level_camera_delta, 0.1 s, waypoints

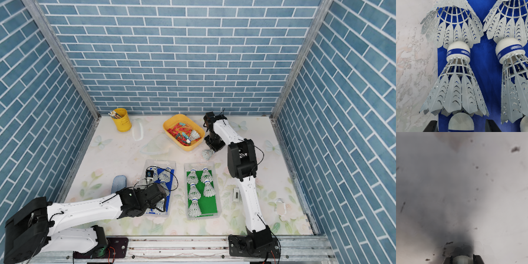R 103 862 592, 6 100 6, 65 0 -76, 18. L -212 821 325, -6 80 60, 98 16 -11, 38. Camera 881, 1 77 64, 100 -1 0

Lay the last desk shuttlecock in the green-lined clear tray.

R500492500500500500499 L500440500501499499513
